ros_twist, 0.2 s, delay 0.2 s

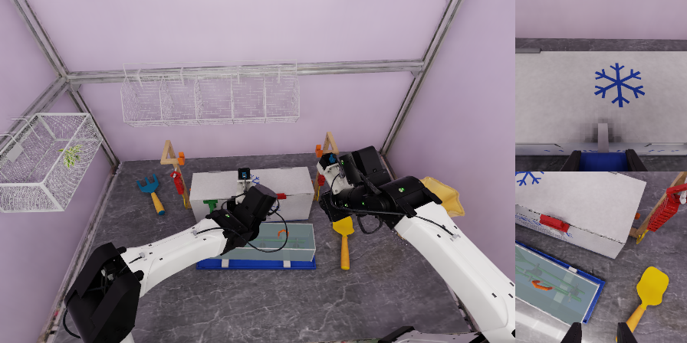R 320 -185 252, 54 21 -81, 37 -93 0, 29. L 398 24 176, 84 0 -54, 1 -100 1, 34. Camera -62 11 809, 67 -3 -74, -5 -100 -1

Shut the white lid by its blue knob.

right_twist: {linear: {x: 0.000, y: 0.000, z: 0.000}, angular: {x: 0.00, y: 0.00, z: 0.00}}
right_gripper: {position: 0.030}
left_twist: {linear: {x: 0.003, y: -0.005, z: -0.004}, angular: {x: 0.00, y: 0.08, z: -0.03}}
left_gripper: {position: 0.000}
